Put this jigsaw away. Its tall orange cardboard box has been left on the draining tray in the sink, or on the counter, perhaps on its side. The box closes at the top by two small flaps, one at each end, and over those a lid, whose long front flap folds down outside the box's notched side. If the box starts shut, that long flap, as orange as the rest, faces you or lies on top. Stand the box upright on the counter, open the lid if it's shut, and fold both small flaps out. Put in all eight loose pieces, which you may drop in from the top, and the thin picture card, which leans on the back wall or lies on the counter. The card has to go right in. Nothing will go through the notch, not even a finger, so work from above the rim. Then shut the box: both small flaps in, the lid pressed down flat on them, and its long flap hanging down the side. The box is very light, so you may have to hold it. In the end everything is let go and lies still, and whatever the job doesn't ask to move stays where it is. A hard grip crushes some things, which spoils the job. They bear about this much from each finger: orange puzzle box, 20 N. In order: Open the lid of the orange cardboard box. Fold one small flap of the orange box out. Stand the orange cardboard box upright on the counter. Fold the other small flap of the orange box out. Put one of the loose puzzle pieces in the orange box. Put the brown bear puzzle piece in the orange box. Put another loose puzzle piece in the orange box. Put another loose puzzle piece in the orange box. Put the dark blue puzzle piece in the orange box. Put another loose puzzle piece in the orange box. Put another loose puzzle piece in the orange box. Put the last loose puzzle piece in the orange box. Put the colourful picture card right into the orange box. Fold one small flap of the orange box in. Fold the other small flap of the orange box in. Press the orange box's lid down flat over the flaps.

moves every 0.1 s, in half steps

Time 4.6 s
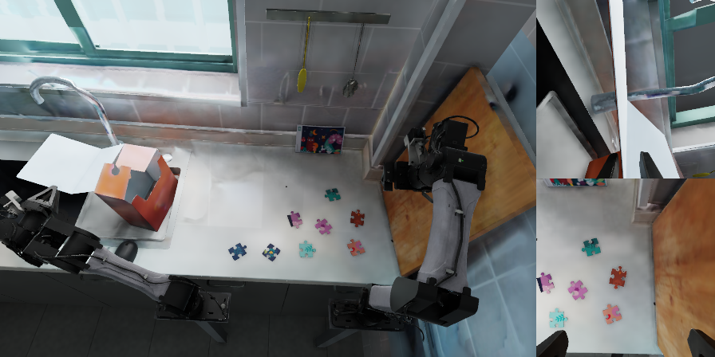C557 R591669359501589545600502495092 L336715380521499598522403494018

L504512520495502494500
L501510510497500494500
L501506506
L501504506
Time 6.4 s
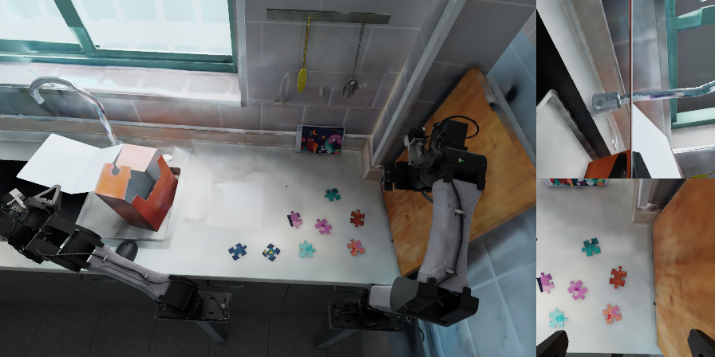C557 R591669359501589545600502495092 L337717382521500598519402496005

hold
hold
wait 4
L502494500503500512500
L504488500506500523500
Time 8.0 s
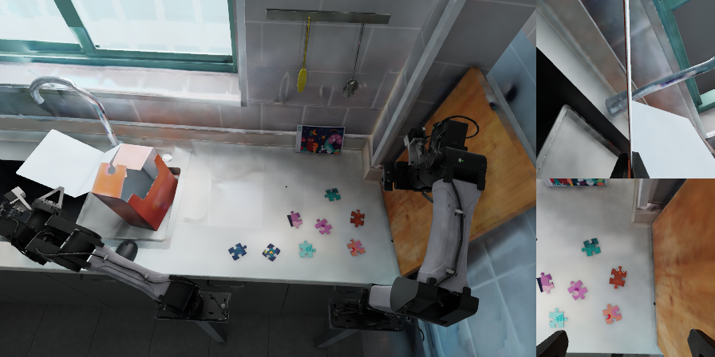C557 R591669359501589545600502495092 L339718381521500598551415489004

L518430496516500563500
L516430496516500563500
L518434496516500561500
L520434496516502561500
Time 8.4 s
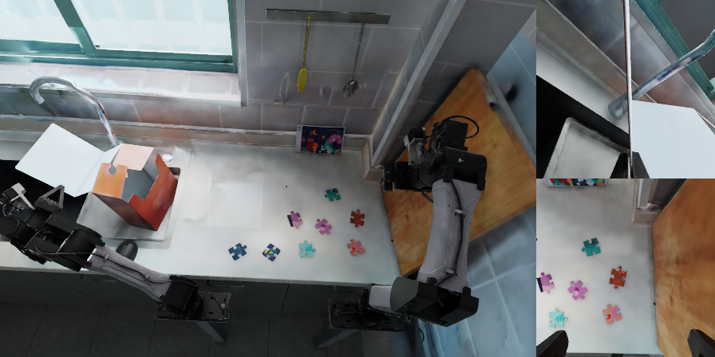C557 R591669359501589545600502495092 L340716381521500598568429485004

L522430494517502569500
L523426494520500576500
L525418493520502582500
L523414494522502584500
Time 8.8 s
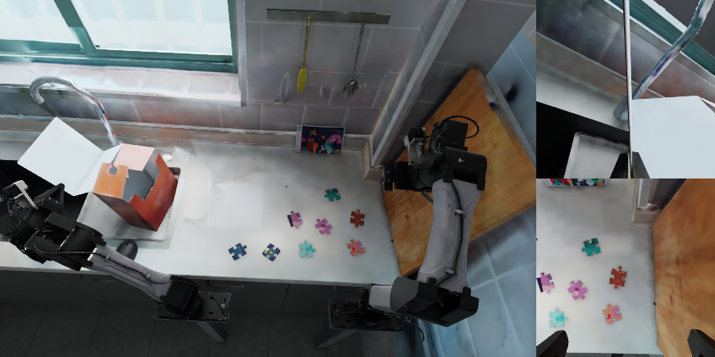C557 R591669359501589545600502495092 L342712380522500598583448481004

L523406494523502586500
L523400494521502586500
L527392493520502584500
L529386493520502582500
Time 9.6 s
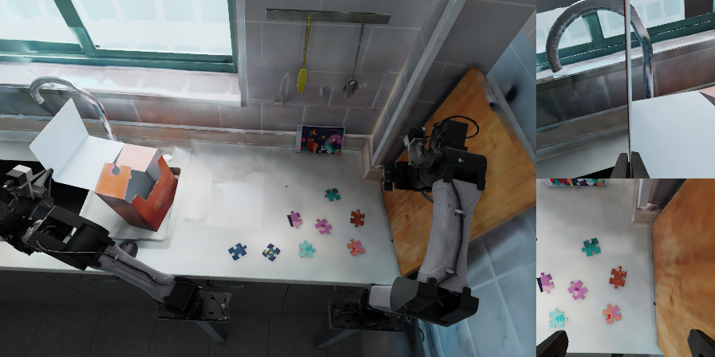C557 R591669359501589545600502495092 L347688379522498598595525479004

L557410486511502555500
L561414486511502553500
L549434489508504537500
L533456493504502524500
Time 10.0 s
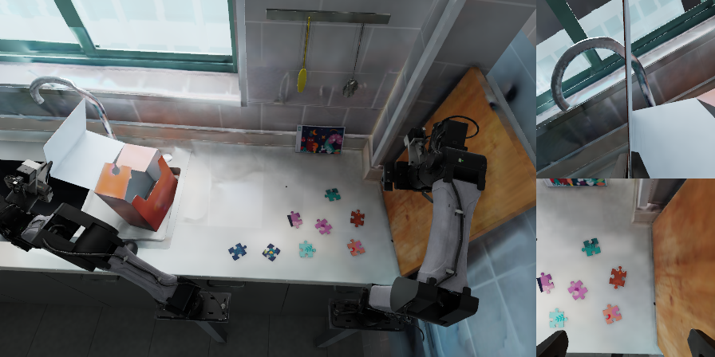C557 R591669359501589545600502495092 L353677378523498597585548481004

L520478494501502510500
L516486494
L518482494
L518482494
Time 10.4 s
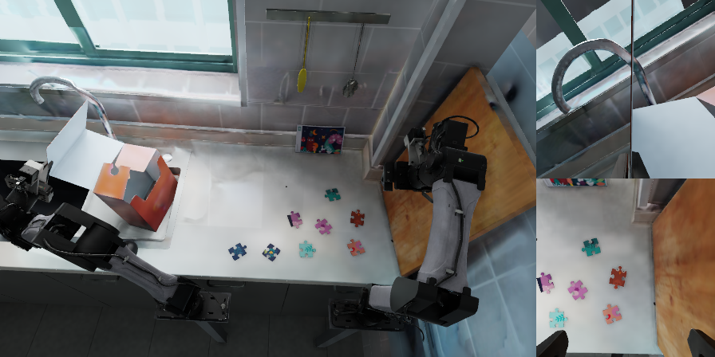C557 R591669359501589545600502495092 L354677378522499597584550481004

L516480494
L512482497
L508490497
L504500500
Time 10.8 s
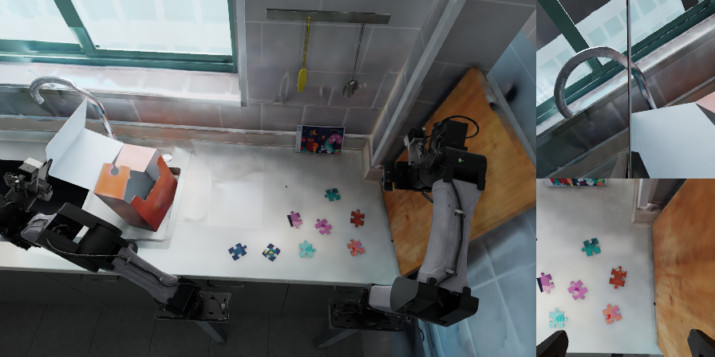C557 R591669359501589545600502495092 L355674377523498597584551482004

L502504500
L502504500
L502504500
L502504500
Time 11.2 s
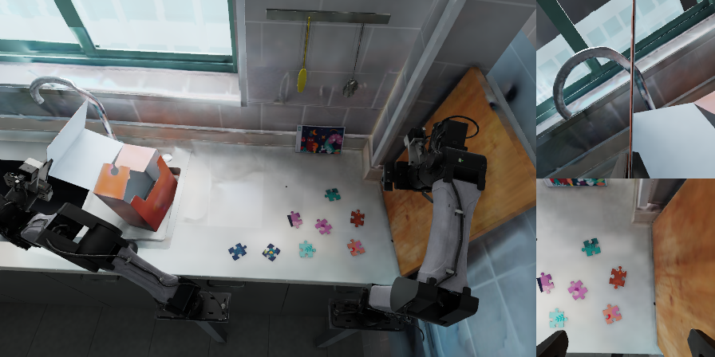C557 R591669359501589545600502495092 L356675377523499597584551481004

hold
hold
hold
hold
L498502496500500498515
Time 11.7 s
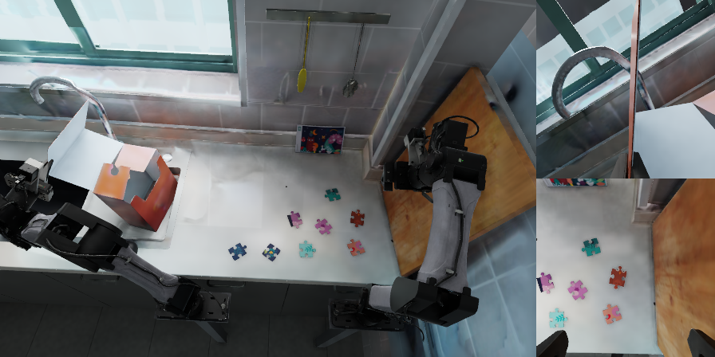C557 R591669359501589545600502495092 L356675377523499597584551481004

L497502490500500498515
L493502475500494500509
L488502459500488502500
L485496447502484504500
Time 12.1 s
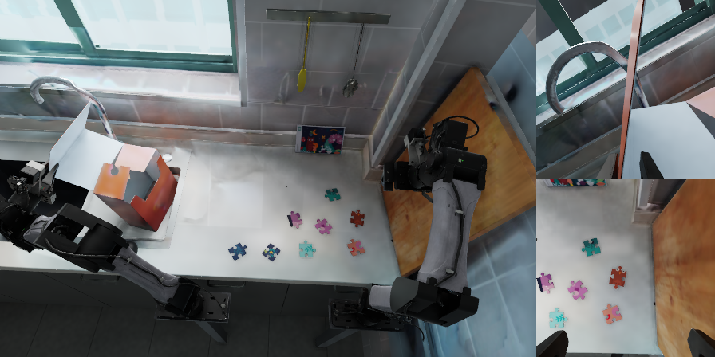C557 R591669359501589545600502495092 L357677376523499597586547480018

L478486440503480508500
L482476441504472516500
L489472449506466523500
L520464454506452540500
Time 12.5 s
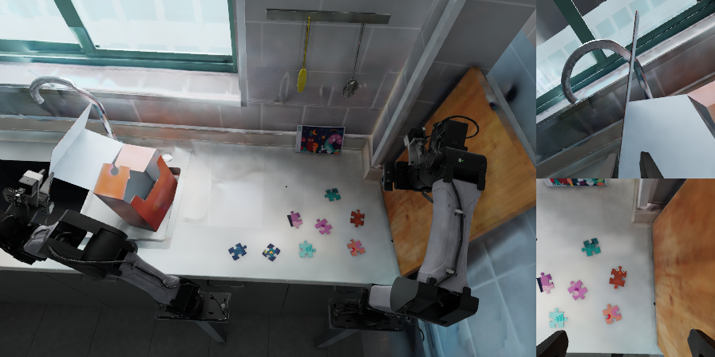C557 R591669359501589545600502495092 L358676368513499599586550489018

L540462456505440554500
L575472470500438562500
L595478487495440569500
L605504506490448559500
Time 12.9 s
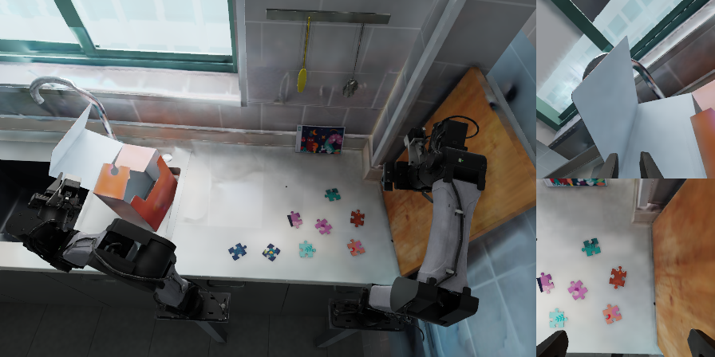C557 R591669359501589545600502495092 L377671363490498600570571508018

L608526515485454552500
L598552514484456538500
L592566511481456530500
L577576508480454518500
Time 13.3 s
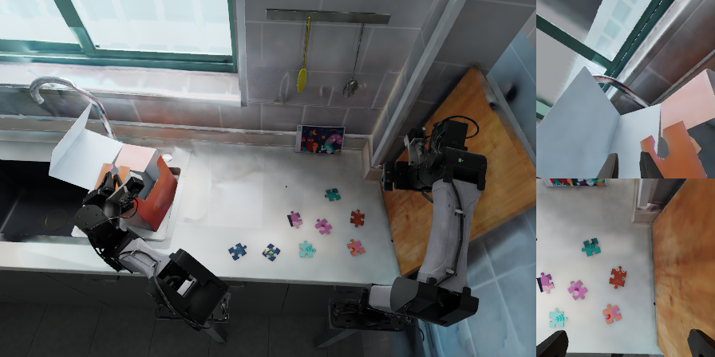C557 R591669359501589545600502495092 L402678368480502598554583509018

L563578504481452508500
L534574499482448500500
L513570493481444492500
L491556489483438490500
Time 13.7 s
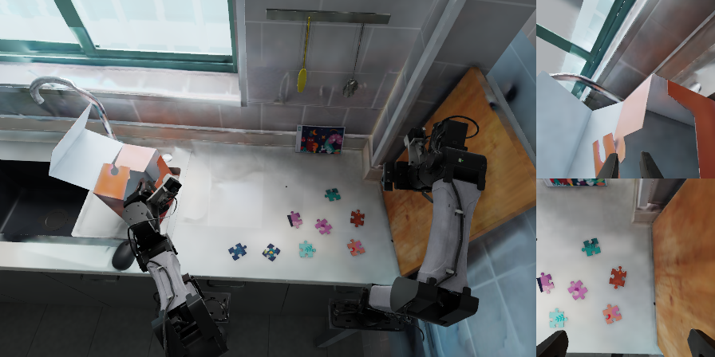C557 R591669359501589545600502495092 L418691371470513594554584506018

L483544486487434487500
L468528481493428487500
L460518478497422486500
L450504479501416492500
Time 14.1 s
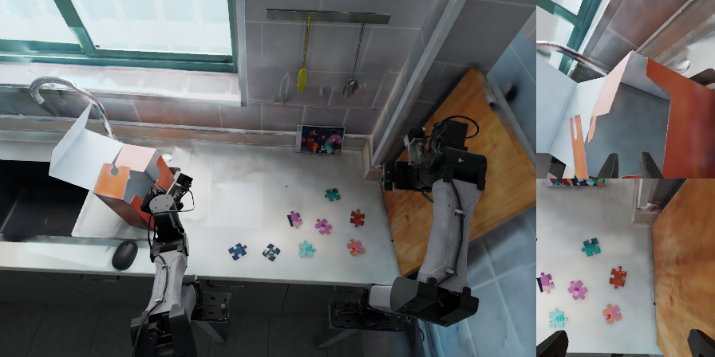C557 R591669359501589545600502495092 L421700371450525583557582510018

L446484481506412497500
L440456484515404507500
L438440484524400516500
L438444482524402522500
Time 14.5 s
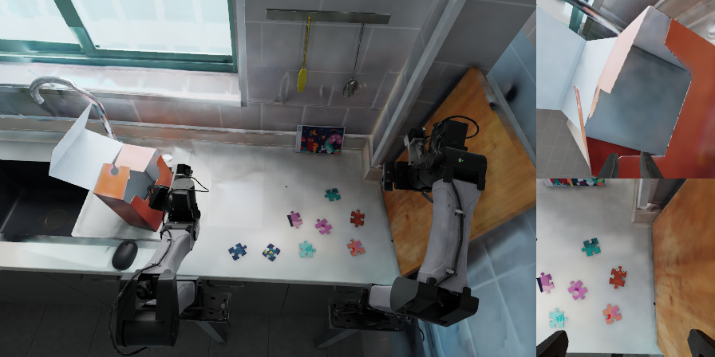C557 R591669359501589545600502495092 L416701371423527558548584525018

L444452479525406528500
L454452478525422526500
L466454483527438526500
L476454484526456518500
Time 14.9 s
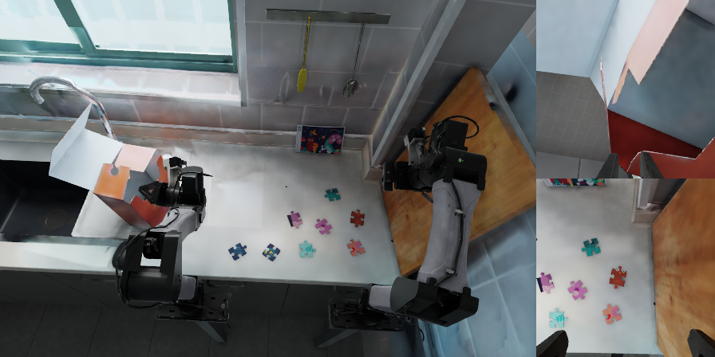C557 R591669359501589545600502495092 L410700370407516532528588537018

L485460489523470514500
L490462497523480508500
L492470501519484506500
L494472503517488504500
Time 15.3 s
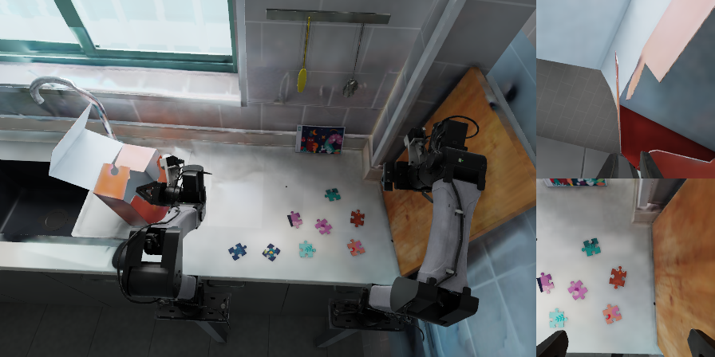C557 R591669359501589545600502495092 L409698368404512526523588542018

L494474505515488505500
L496480502513490505500
L496488500508494503500
L498494498506496501500
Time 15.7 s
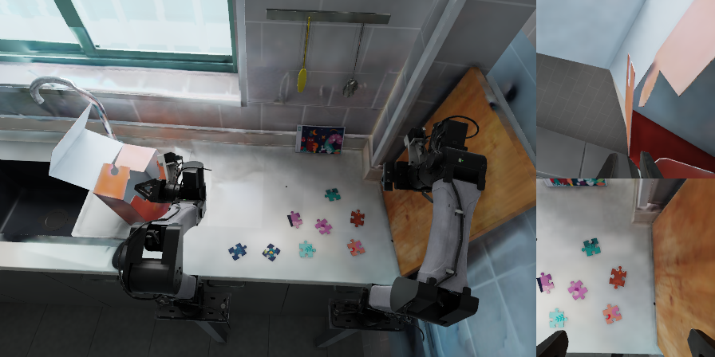C557 R591669359501589545600502495092 L409696369403509523519586548018

hold
hold
hold
hold
L489504507496500500500
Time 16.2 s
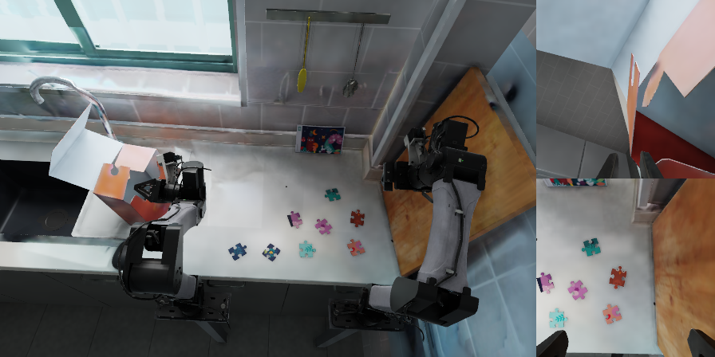C557 R591669359501589545600502495092 L409695369403509522519585549018

L477506514494500501500
L470508519490500501500
L464506520490500501500
L462504522492504501500
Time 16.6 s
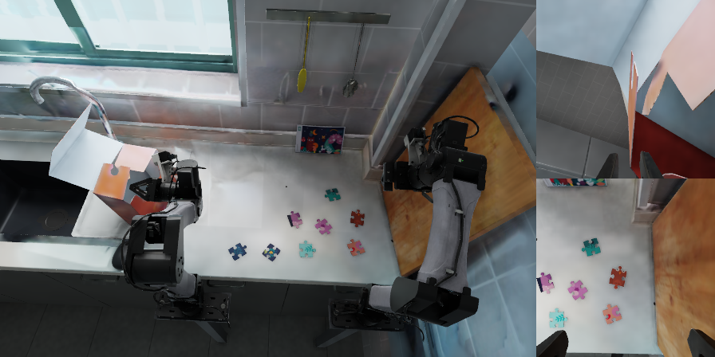C557 R591669359501589545600502495092 L405696369402508518516587548018

L462504524496508498500
L462504524496510498500
L464504524496510498500
L476504522496512498500
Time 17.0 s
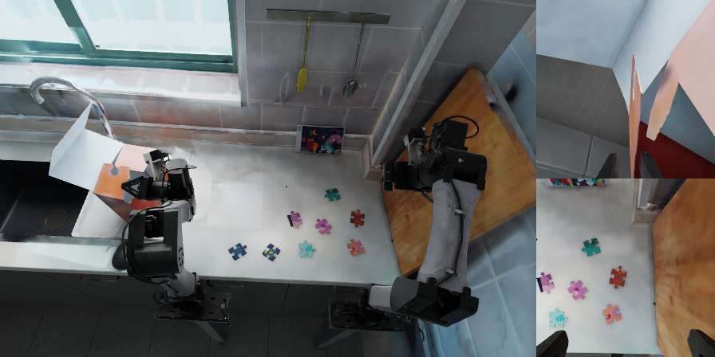C557 R591669359501589545600502495092 L398697370402508516515587547018

L488502521496512498500
L498500520498512498500
L500502516498510498500
L499504514498510498500
